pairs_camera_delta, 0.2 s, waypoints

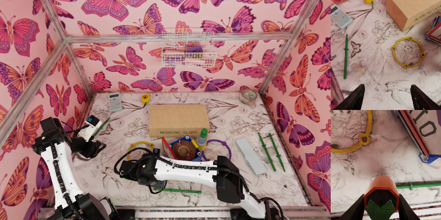R -46 301 783, 6 42 90, 99 9 -11, 49. L -283 134 751, 35 7 93, 85 40 -35, 68. Camera 880, -1 -64 -77

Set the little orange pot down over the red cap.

R: position x=+55 y=-16 z=-18 rotation rx=+0.2 ry=+6.0 rz=+9.2 grip=-3 | L: position x=+0 y=+0 z=+0 grip=+1
